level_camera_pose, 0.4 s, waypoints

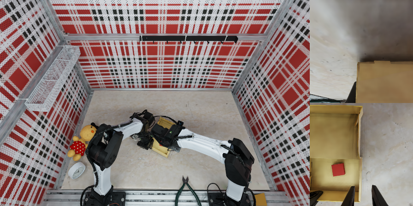R 101 799 353, 18 91 38, 89 2 -46, 26. L -28 882 362, 28 94 -17, 49 1 87, 2. Camera 911, 0 78 62, 100 0 0
R525700338518591538589502454026 L493721340528594483549501587002

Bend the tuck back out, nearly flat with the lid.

R529698345505585553599502488026 L493721341528594482549502587000
